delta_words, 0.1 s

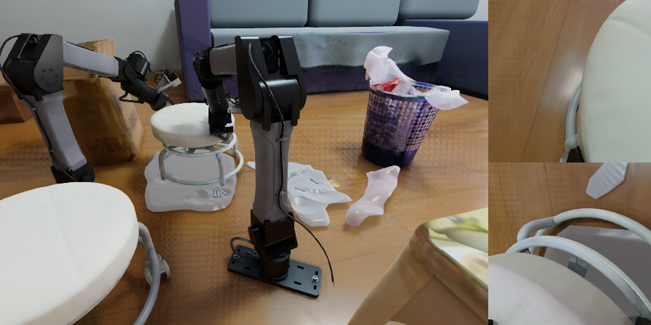R -62 299 753, 11 83 54, 7 54 -84, 92. L -257 302 913, 70 62 35, 45 0 -90, 0. Camera 488, 0 50 86, 100 0 0

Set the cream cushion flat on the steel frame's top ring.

R left 16 up 8 away 18 tipaway 6 cw 2 tipleft 4 close 1 L right 2 down 13 near 22 tipnear 6 cw 3 tipright 2
